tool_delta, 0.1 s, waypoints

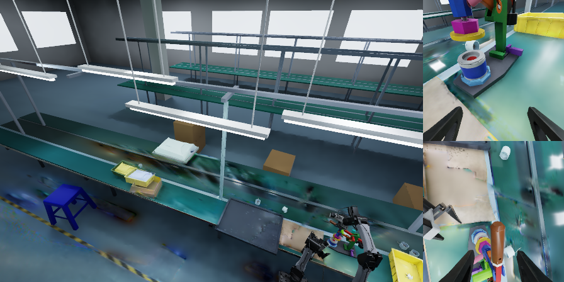R 1025 1439 1004, -22 83 51, 50 -35 79, 55. L 979 1695 928, 94 27 21, 20 7 -98, 83. Camera 1754, 0 54 84, 100 0 0

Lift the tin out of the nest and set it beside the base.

R500500501501500500501 L518469524498508497501
